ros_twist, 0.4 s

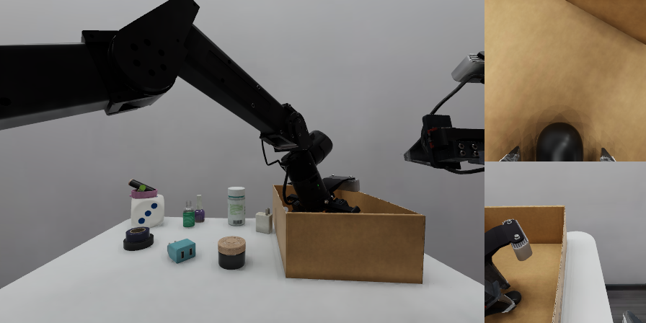R 242 -290 189, 97 1 -24, 0 -100 -4, 83. L 388 -194 26, 19 -45 -87, -90 -43 2, 41. Camera -37 -12 194, 100 1 -3, 1 -100 -1

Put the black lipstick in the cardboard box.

right_twist: {linear: {x: 0.000, y: 0.000, z: 0.000}, angular: {x: 0.00, y: 0.00, z: 0.00}}
right_gripper: {position: 0.083}
left_twist: {linear: {x: 0.022, y: 0.091, z: 0.207}, angular: {x: -0.07, y: 0.05, z: 0.58}}
left_gripper: {position: 0.042}
